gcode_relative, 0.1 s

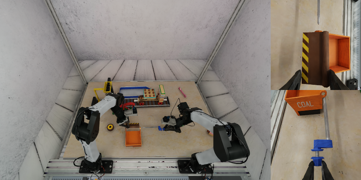R 211 -146 86, -9 71 -70, 100 4 -9, 14. L 237 113 102, -34 -49 -80, -91 -5 42, 49. Camera -125 54 880, 66 1 -75, 0 -100 -1

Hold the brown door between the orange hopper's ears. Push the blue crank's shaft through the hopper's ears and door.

T1 G91 G1 X0.0 Y0.0 Z0.0 A0.0 B0.0 C0.0 S0.0
T2 G91 G1 X0.0 Y0.0 Z0.0 A0.0 B0.0 C0.0 S38.8
